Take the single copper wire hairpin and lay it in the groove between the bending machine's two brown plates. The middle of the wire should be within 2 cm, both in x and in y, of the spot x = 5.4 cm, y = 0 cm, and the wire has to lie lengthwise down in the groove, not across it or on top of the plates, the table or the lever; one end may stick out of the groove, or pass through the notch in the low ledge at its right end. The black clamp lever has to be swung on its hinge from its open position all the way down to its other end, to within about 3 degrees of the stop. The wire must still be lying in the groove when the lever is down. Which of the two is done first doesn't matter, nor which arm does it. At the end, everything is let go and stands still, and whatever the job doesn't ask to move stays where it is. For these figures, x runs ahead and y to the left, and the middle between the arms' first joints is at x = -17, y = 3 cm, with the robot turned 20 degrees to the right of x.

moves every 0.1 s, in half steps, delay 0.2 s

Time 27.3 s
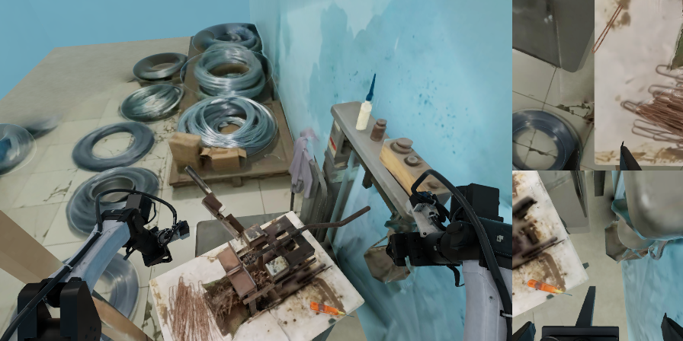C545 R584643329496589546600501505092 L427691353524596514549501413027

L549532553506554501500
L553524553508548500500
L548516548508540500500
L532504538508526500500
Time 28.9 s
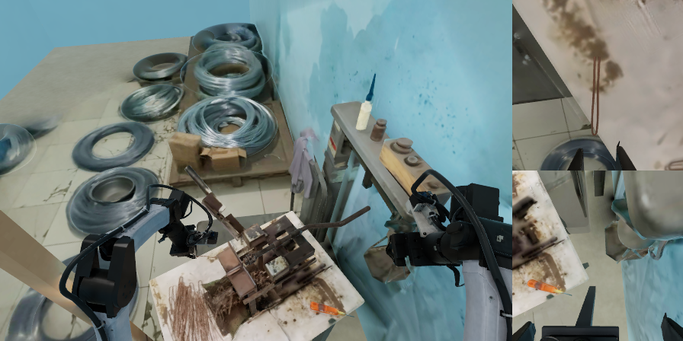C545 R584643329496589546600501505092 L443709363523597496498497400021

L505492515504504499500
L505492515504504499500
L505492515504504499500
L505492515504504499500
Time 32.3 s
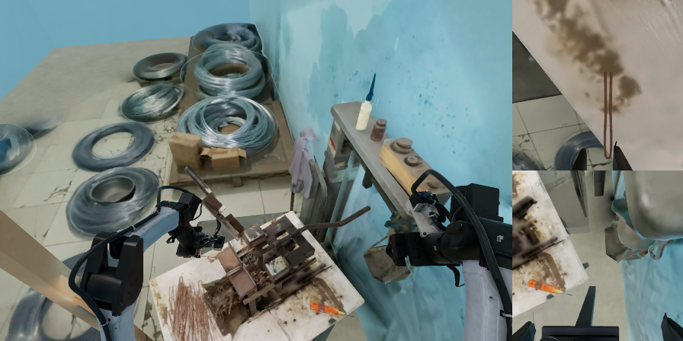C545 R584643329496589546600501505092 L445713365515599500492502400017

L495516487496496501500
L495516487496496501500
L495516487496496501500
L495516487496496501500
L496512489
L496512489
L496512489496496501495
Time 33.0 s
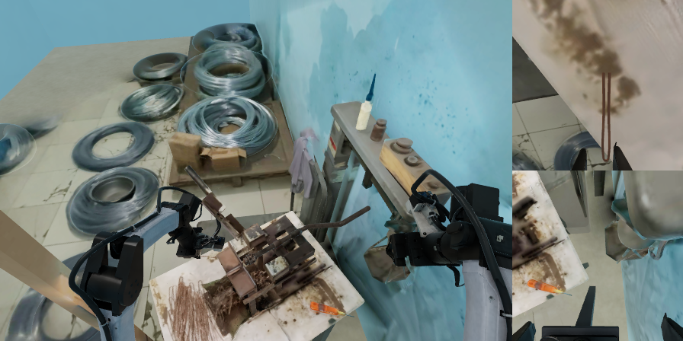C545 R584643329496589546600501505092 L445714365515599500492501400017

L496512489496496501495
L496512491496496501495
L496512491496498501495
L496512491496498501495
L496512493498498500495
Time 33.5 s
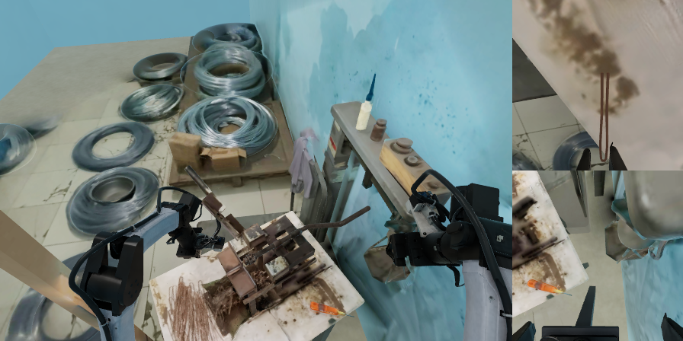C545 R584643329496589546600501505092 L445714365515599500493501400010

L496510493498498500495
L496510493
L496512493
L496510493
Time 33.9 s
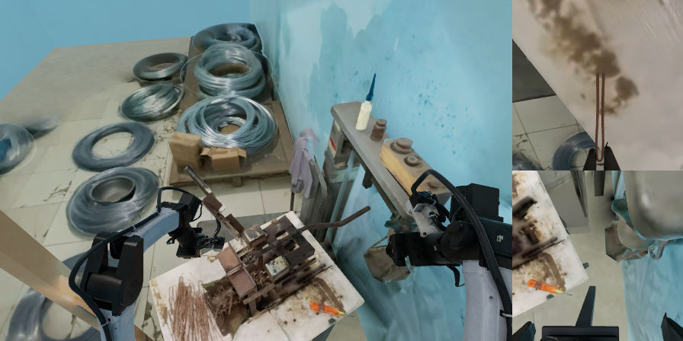C545 R584643329496589546600501505092 L445714365515599500493501400004

L496510493498498500509
L496510493
L496510493
L496512493
L496512493
L496510491
L496510491
L496510493
L494500491
L494490491
L488474482
L483458475496498499500
L480454471
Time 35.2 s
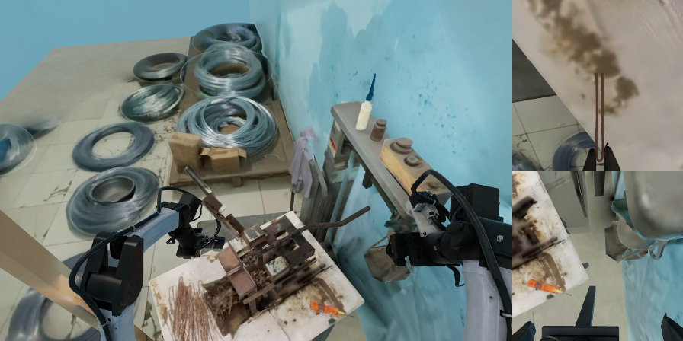C545 R584643329496589546600501505092 L445714365515599500493501400005

L480452482505498495500
L479456486507498493500
L480462483505500493500
L484468483503500493500
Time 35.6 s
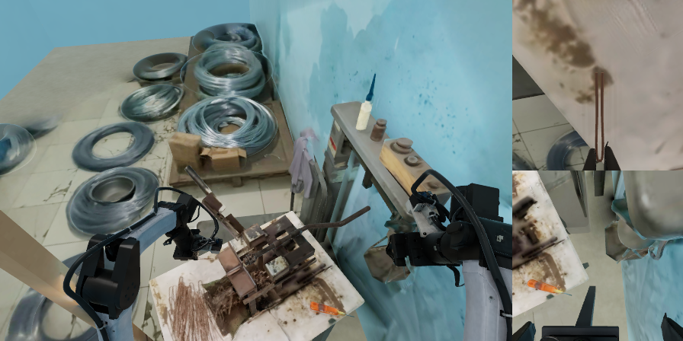C545 R584643329496589546600501505092 L443711361514599496493497400005

L486468482503500493500
L486466482503500493500
L487466484505500493500
L492470489505500493500
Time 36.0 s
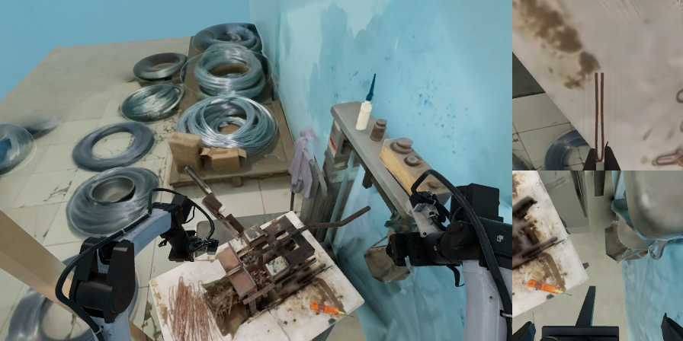C545 R584643329496589546600501505092 L441710359515599496493497400005

L495472493505500495500
L497476495505500495500
L497476495503500495500
L497476495503500495500
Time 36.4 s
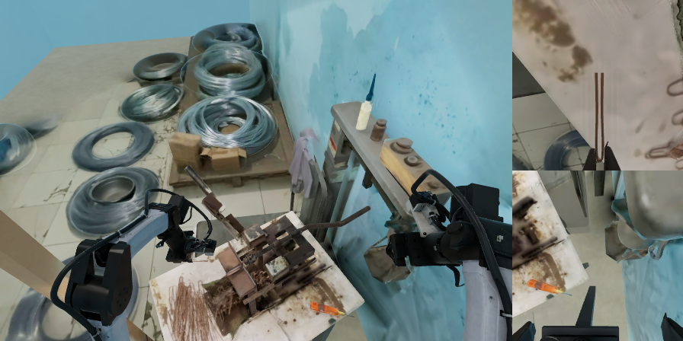C545 R584643329496589546600501505092 L440709358516599496493497400005

L497474496505500495500
L498474498505500495500
L498474498505500495500
L498474498505500495500
L496474499505498495500
L496474499505498495500
L498478498505498497500
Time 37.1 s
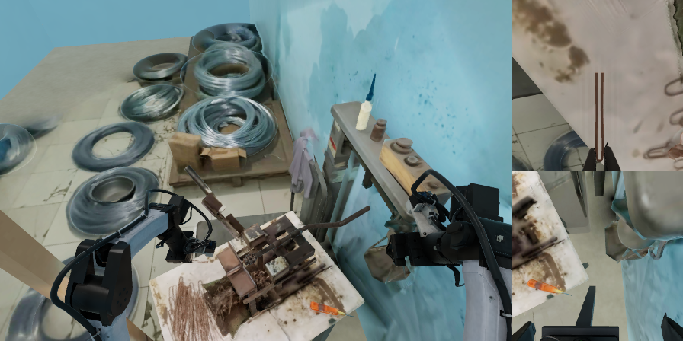C545 R584643329496589546600501505092 L440709357516599495492496400005

L498482498
L497484496
L497486496
L497486496
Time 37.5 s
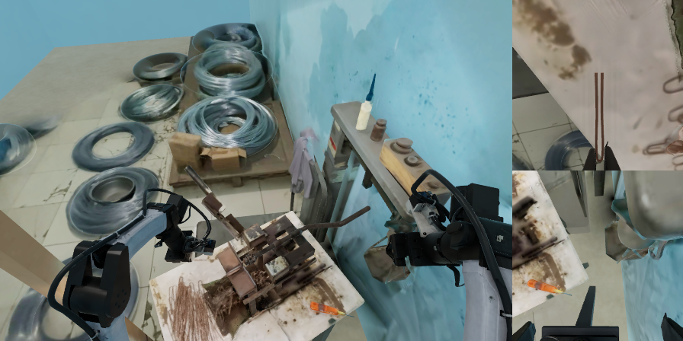C545 R584643329496589546600501505092 L440708357517598496493497400005

L497486496
L497484496
L497484496
L498486498
L498490498
L498492498
L500494498
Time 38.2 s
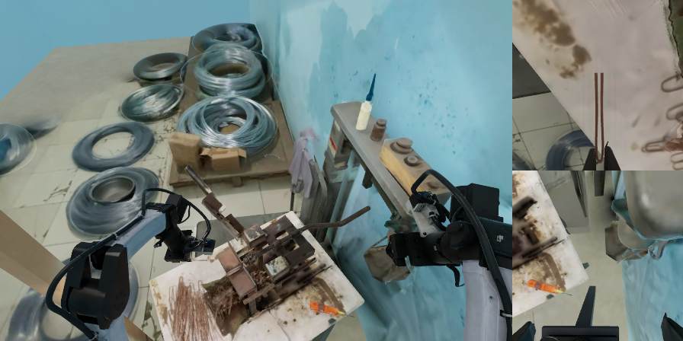C545 R584643329496589546600501505092 L440707357517599497493498400005

L500494498
L500494498
L495468487500490498500
L489442476500482498500
L483404465504466497500
L480380461505456497500
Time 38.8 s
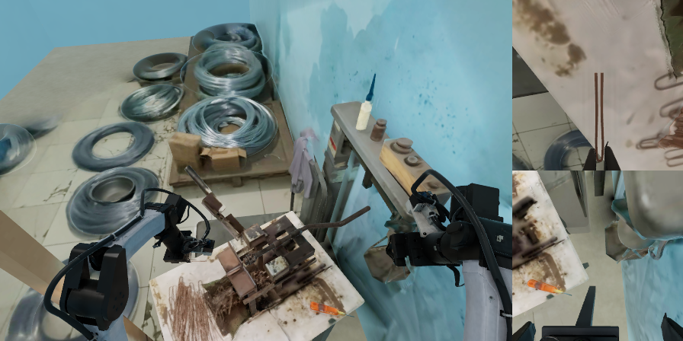C545 R584643329496589546600501505092 L439705355517598496494497400005

L483372454505448497500
L489370457507444496500
L512376459509446496500
L529382453509448496500
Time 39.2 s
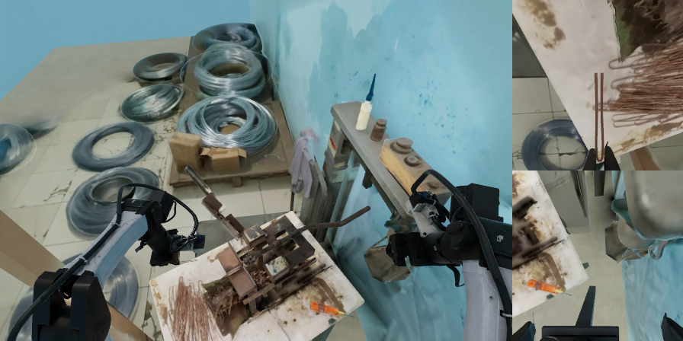C545 R584643329496589546600501505092 L436690346518598497510495401005

L548410454507458495500
L561432459507468496500
L562448461505474497500
L544462475504480499500
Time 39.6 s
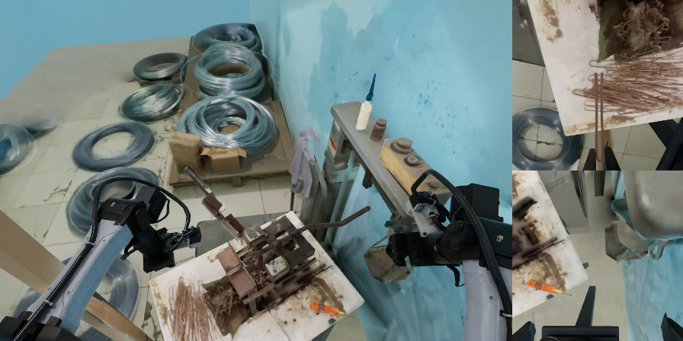C545 R584643329496589546600501505092 L440670335519598504534497406005

L542462475506480499500
L549462470506482499500
L562458461506482499500
L546462475508482498500
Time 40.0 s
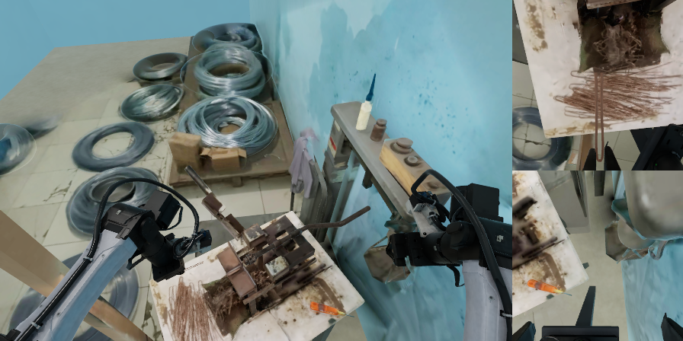C545 R584643329496589546600501505092 L449666328520598505540496408005

L549468482506480501500
L554472483505480503500
L558474484505480503500
L547482493505480503500
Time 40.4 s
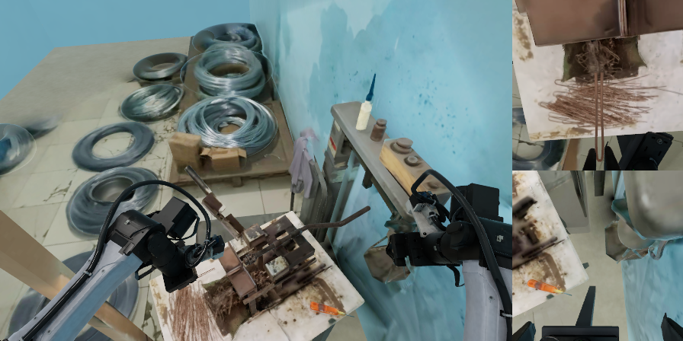C545 R584643329496589546600501505092 L458662321521598506543497410005

L538498509501482506500
L533506520500484508500
L530508527500488508500
L527506525502490508500
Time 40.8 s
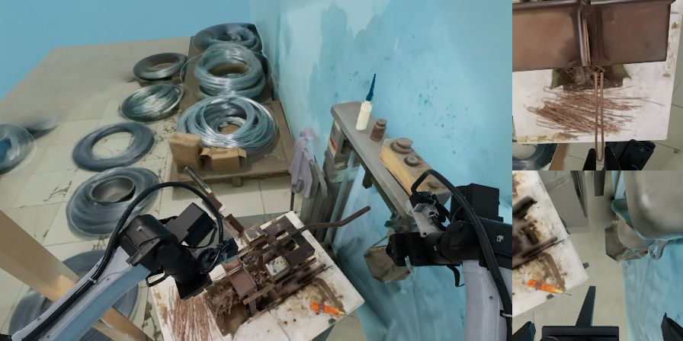C545 R584643329496589546600501505092 L466660318520598507547497412005

L525502524503492505500
L523502522505494505500
L523502522505496505500
L523502522505496505500
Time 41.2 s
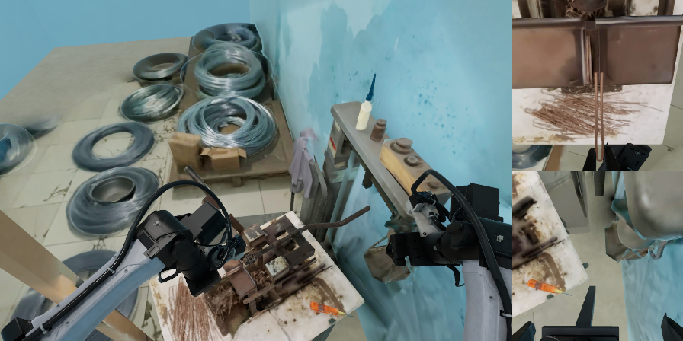C545 R584643329496589546600501505092 L469661319517598506550496414005

L523502524505496503500
L518500521505496503500
L516498519505498503500
L514496518506498501500
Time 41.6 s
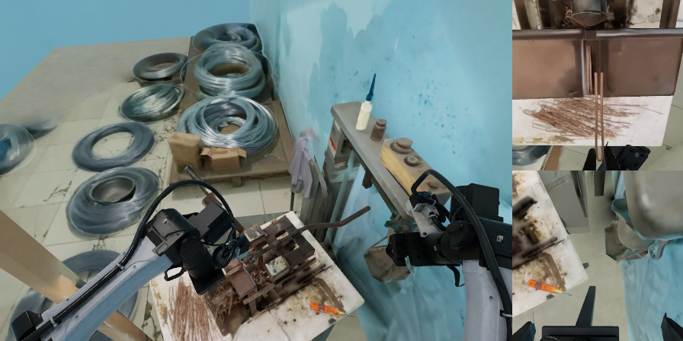C545 R584643329496589546600501505092 L471662320515599505551496414005

L513496516506498501500
L511496514507498503500
L511496514507498503500
L511496514507498503500
L511496516
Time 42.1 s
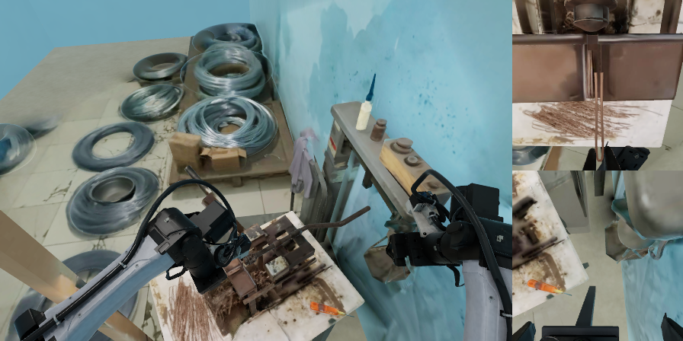C545 R584643329496589546600501505092 L471663321515599505552496415005

L511496516
L511496514
L511496516
L511496514
L511496516
L511496516
L511496514
L511496514
L511496516
L511496516
L511496514
L511496516
L511496516
L511496516
L511496516
L511496514
L508500511
L504500509
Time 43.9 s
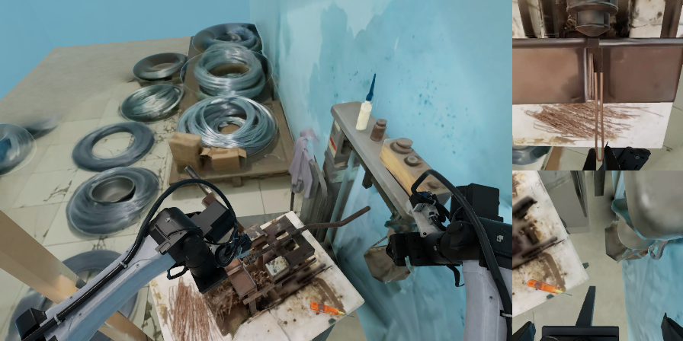C545 R584643329496589546600501505092 L472662321515599506552497415005

L504500507
L505500507
L504502509499500504500
L502504510495500507500
L504510509497500507500
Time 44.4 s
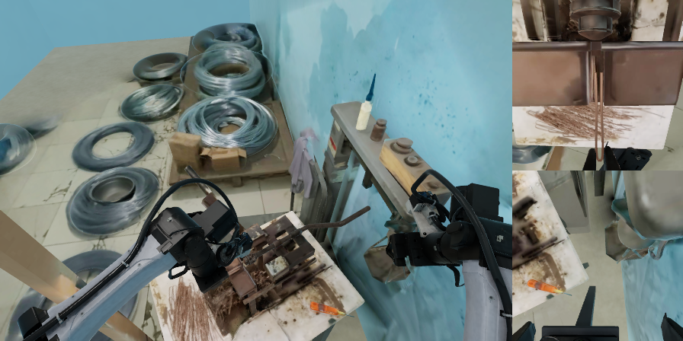C545 R584643329496589546600501505092 L472662322514599507552499415005

L506514509
L506516509
L508520511
L505526507
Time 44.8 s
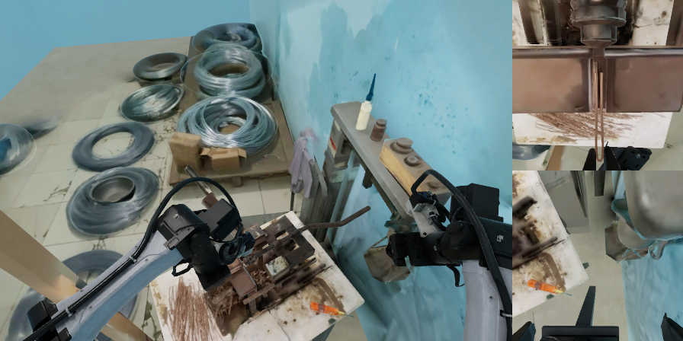C545 R584643329496589546600501505092 L473663322512599505552498415005

L502530502497498507500
L498530500495498507500
L500526500495500507500
L502522502497500505500
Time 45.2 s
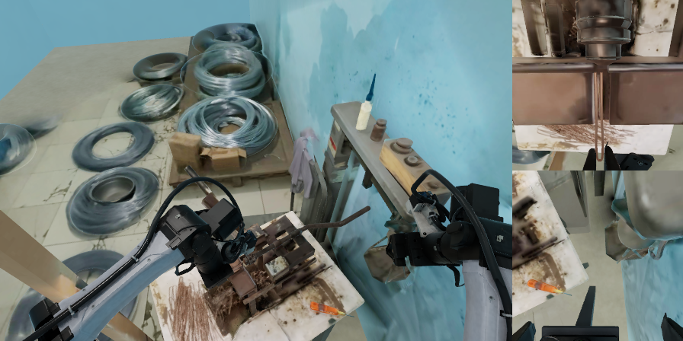C545 R584643329496589546600501505092 L474664324513599507552499415005

L505520503
L505518503
L503518504
L502516502
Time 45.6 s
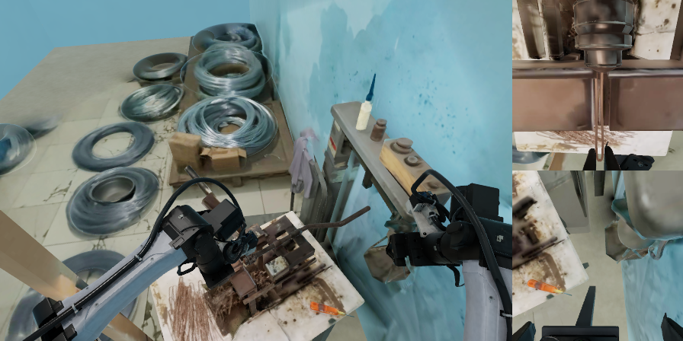C545 R584643329496589546600501505092 L475665324513599506552499415005

L500514502
L500512502
L500512502
L500512502
L500512502
L500512502
L500512502
L498510500
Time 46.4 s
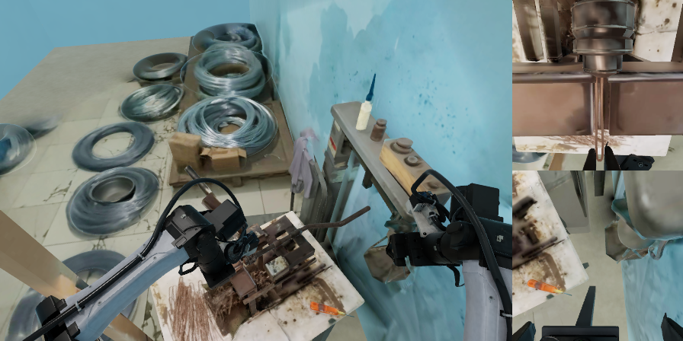C545 R584643329496589546600501505092 L475666324512599506552499415005

L496508499
L496508499
L496506499
L496506499
L496506499
L496506499
L496506499
L496506499
L496504501
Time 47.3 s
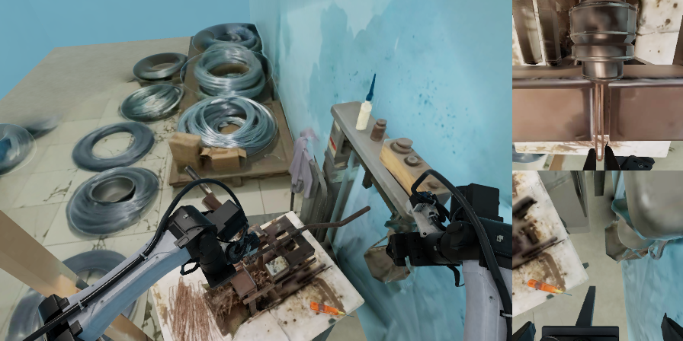C545 R584643329496589546600501505092 L475667325512599506552499415005

hold
hold
hold
hold
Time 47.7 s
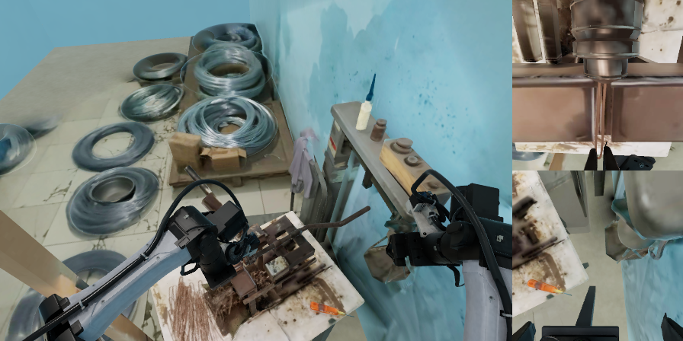C545 R584643329496589546600501505092 L475667325511599506553499415003

L502500498498500500520
L502500498498500500520
L502500500500500500510
hold
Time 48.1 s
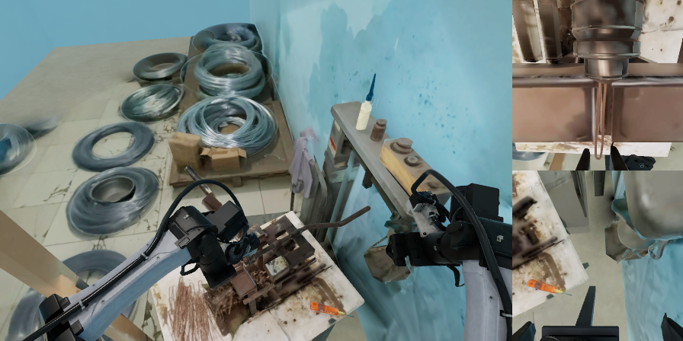C545 R584643329496589546600501505092 L475667325510599506553499415017

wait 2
L497490496
L495484495
L484466493502484498500
L474450491503468495500
L472438503510458488507
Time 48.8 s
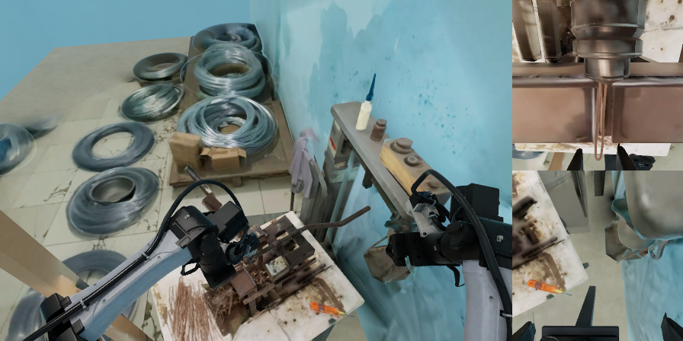C545 R584643329496589546600501505092 L474668324509599505553499415022

L472432512515454481507
L467434527519454472508
L467440537522456467505
L470450545524458465506
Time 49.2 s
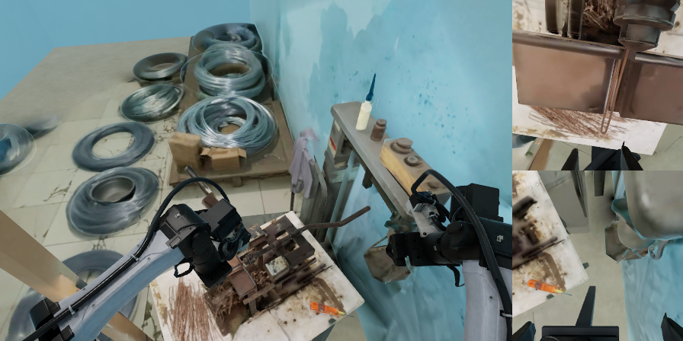C545 R584643329496589546600501505092 L471663324510599508568499426030

L468466543516462466500
L470476545514464467507
L472478544514466467505
L474474542513466465506
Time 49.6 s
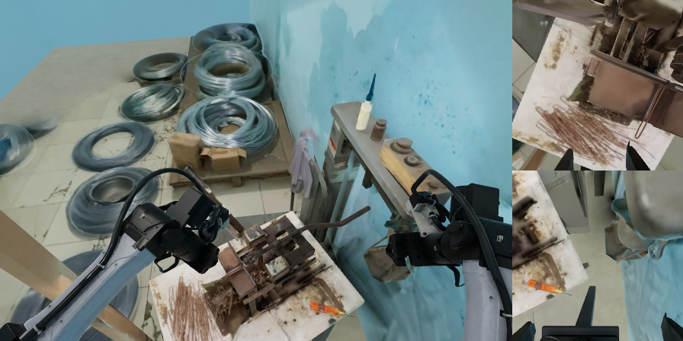C545 R584643329496589546600501505092 L467657333522595524581496441036

L474472542513466465500
L474472542513466465507
L475472540513468465505
L476472542515468464506
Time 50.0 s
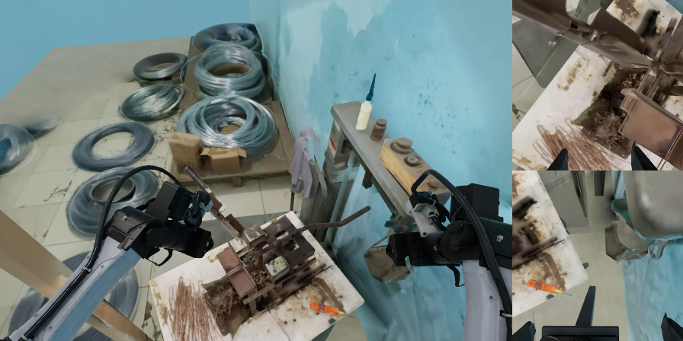C545 R584643329496589546600501505092 L462655345531586540590486459045

L474472542515468464505
L473472540515466462507
L471472540513466463505
L471472540513466463506
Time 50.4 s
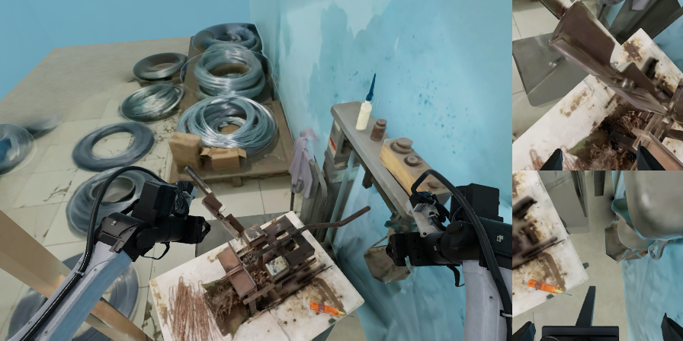C545 R584643329496589546600501505092 L459653353536577553593475473052

L472472542513466465500
L472474542513466465506
L470472543515466464505
L468474543515464464507
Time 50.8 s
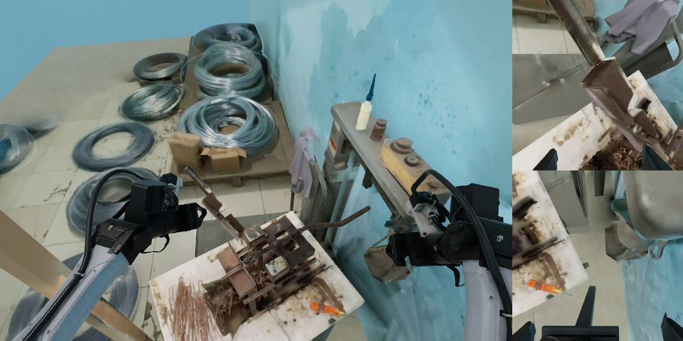C545 R584643329496589546600501505092 L454650364537563568591459489061

L465474542515464464505
L464476544513462465506
L460478547514462467500
L461486553512460467506
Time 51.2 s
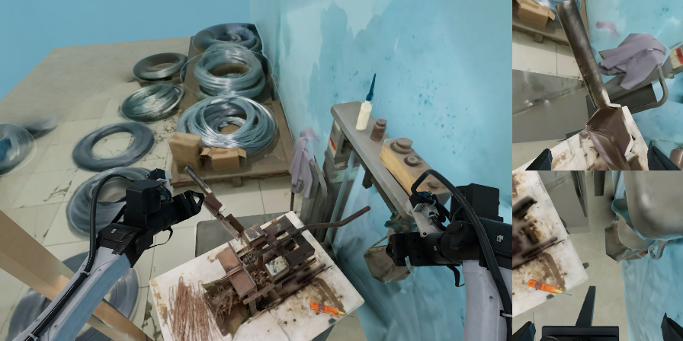C545 R584643329496589546600501505092 L452648372536550579584445497068

L462500556510460467505
L468512563504464471500
L469514569503468475500
L478516574501478484495
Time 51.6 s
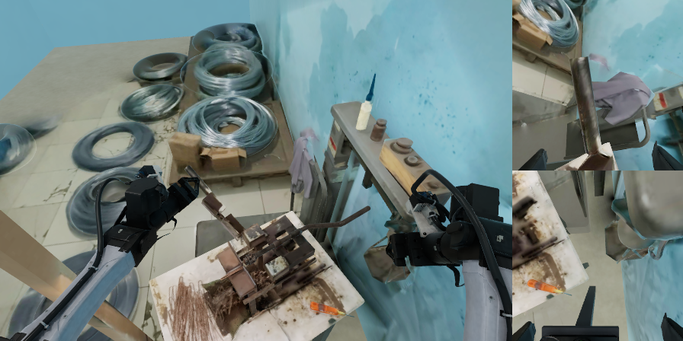C545 R584643329496589546600501505092 L448643383527534590571430505075

L484508573502486491495
L489488567505492497495
L489468545510494498500
L491464538510496498495
